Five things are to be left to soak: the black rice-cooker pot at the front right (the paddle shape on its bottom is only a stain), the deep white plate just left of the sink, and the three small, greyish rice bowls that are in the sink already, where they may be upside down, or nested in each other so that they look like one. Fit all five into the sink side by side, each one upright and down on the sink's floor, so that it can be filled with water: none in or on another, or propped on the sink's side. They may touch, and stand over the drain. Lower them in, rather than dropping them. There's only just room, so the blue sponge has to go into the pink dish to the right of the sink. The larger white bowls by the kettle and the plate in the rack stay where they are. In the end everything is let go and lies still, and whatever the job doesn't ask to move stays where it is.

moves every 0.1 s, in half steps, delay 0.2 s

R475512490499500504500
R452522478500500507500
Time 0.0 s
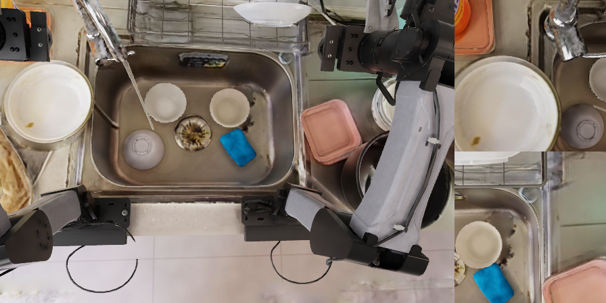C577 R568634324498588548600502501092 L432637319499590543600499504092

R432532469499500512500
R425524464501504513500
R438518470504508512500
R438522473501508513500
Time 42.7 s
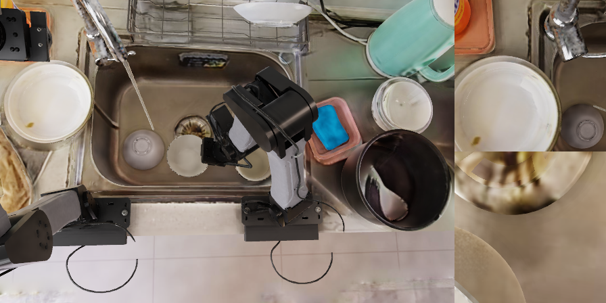C577 R515748291467594496594533496005 L432637319499590543600499504092

R479518502507492510496
R475512514509496511496
R474512519509498511496
R474508523509498511496
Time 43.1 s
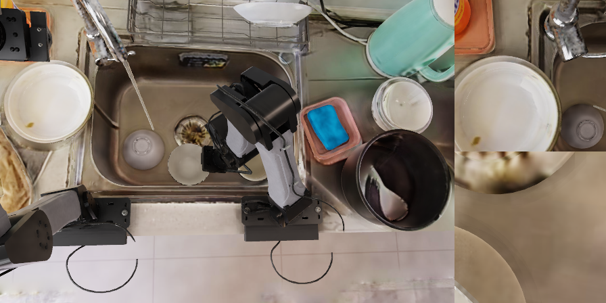C577 R515753287468595494595532501005 L432637319499590543600499504092

R475502521507498510496
R478498517507498510496
R481496513506498509496
R483496510504498508496
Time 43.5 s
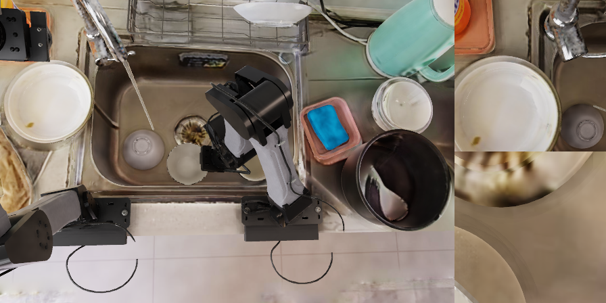C577 R514755288467594495594533501005 L432637319499590543600499504092

R487498508504498508536
R487498508503498507536
R487498508503498507524
R489498505
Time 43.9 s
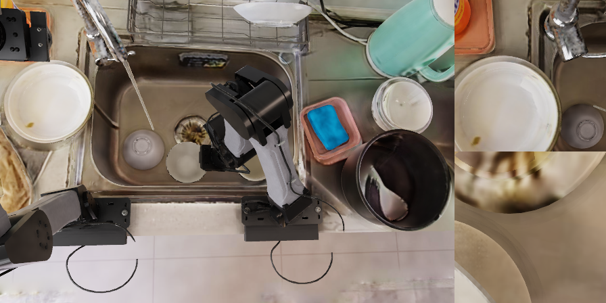C577 R513755289466594496594534502027 L432637319499590543600499504092

R492500504
R492500504
R497502505502500501500
R501502506501502498500
R505504506502502497500
R510506507502504494500
R510506507502504494500
R510506507502504494500
R508506506502504494500
R508506506502504494500
R508506506501504496500
R507504505
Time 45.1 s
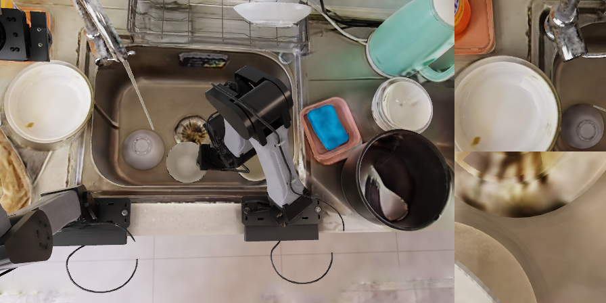C577 R513754289465594497594535502040 L432637319499590543600499504092

R507504505
R507504505
R507504505
R507504505
R507504505
R508504503
R507504500
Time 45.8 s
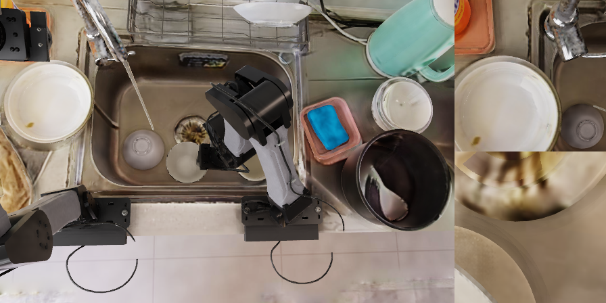C577 R513755290465594498594535502040 L432637319499590543600499504092

R507504497
R505504496
R505504496
R505504496
R507504497
R506504499
R504502498
hold
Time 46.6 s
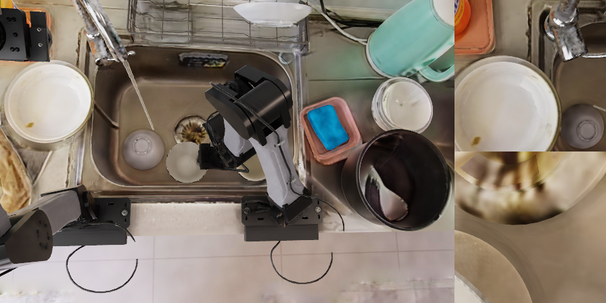C577 R513755290466594498594534502040 L432637319499590543600499504092

R504502498
R504502498
R504502498
R504502498
R504502498
R504502498
R522480486495500497500
R541458477492500494500
R535436485497498493500
R521424498504492491500
R487436511510484490500
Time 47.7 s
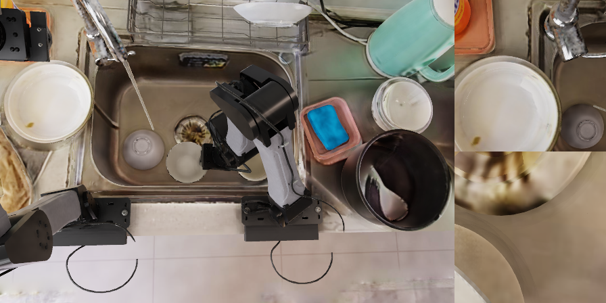C577 R516752289467594497595533500040 L432637319499590543600499504092

R466448517514480488500
R448458522515478486500
R458466522513484489500
R453462518514486488500
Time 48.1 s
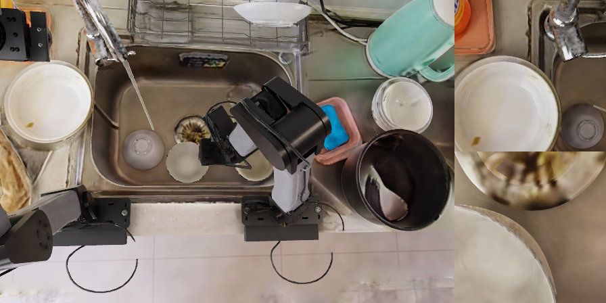C577 R512743292470595501595530508040 L432637319499590543600499504092

R447460512513484485500
R430452512516480484500
R444456514515486489500
R446456513515484486540
